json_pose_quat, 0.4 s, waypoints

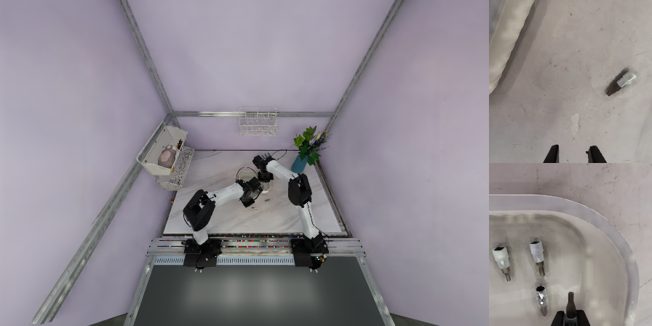R 404 -91 63, 14 -18 -97, -2 -98 18, 10. L 243 50 70, 15 -9 -99, -86 -50 -9, 23. Camera -127 70 919, 63 0 -77, 0 -100 0
{"right": {"position": [0.404, -0.091, 0.063], "rotation": [0.089, 0.994, -0.003, 0.069], "gripper": 0.010}, "left": {"position": [0.243, 0.050, 0.070], "rotation": [0.000, 0.862, -0.500, 0.086], "gripper": 0.023}}

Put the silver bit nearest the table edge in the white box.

{"right": {"position": [0.410, -0.098, 0.043], "rotation": [0.104, 0.990, -0.051, 0.085], "gripper": 0.000}, "left": {"position": [0.232, 0.011, 0.061], "rotation": [0.052, 0.765, -0.636, 0.085], "gripper": 0.024}}
